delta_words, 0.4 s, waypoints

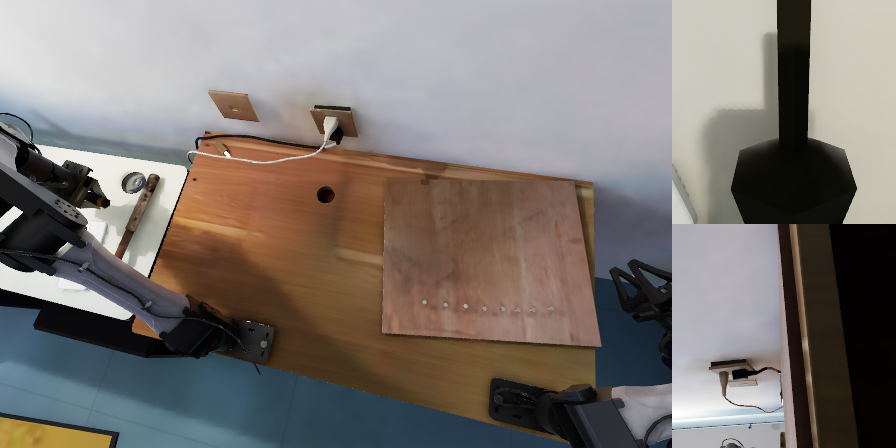R 480 704 125, -54 6 84, -2 100 -8, 50. L -628 678 306, 1 100 -1, 34 0 94, 24. Camera 722, -10 94 32, 99 11 0

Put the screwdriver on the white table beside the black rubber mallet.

R right 0 tipaway 0 close 1 L left 8 down 43 away 4 ccw 1 close 24
